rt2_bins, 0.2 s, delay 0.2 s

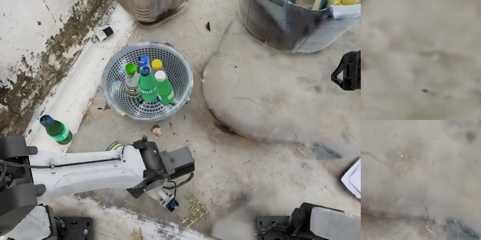R 275 -354 305, 44 0 -90, -1 -100 -1, 61. L 145 98 24, 23 24 -94, -72 69 0, 28. Camera -19 -6 742, 41 -1 -91, -1 -100 1

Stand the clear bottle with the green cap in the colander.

0 128 128 128 128 128 128 91 134 127 146 112 131 136 192
